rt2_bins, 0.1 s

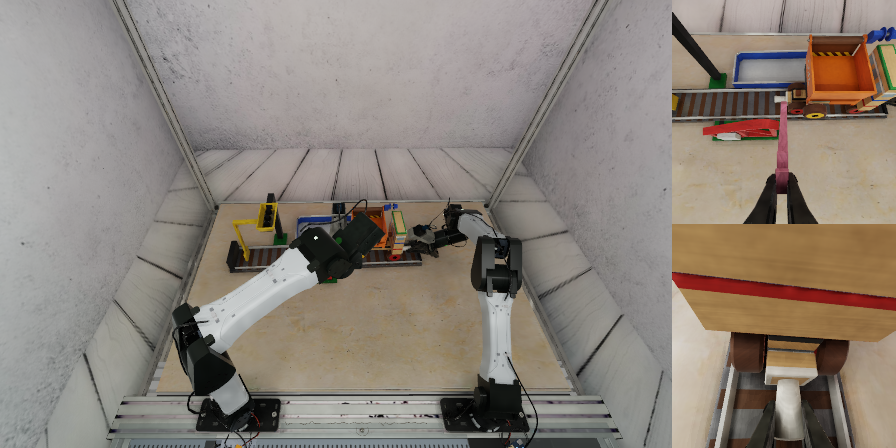R 495 -194 38, 5 84 -54, 98 4 17, 17. L 310 54 286, 70 1 -72, 1 -100 0, 8. Camera -125 54 880, 66 1 -75, 0 -100 -1

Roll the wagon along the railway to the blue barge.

0 128 138 128 127 128 128 227 128 128 128 128 128 128 255
